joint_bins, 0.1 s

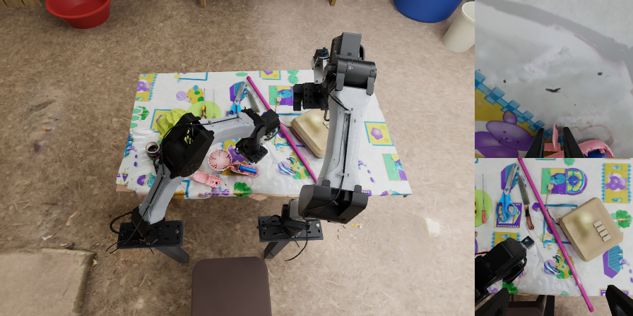R joints -13 77 99 -84 -6 -11, 277 -275 321, 48 0 -88, -1 -100 -1, 94. L joints -52 129 97 -55 0 -6, 266 -119 13, 2 -4 -100, -73 -68 1, 20. Camera -190 -35 885, 47 -3 -88, -5 -100 1

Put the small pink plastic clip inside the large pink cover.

128 128 128 128 128 128 255 128 128 128 128 128 128 52
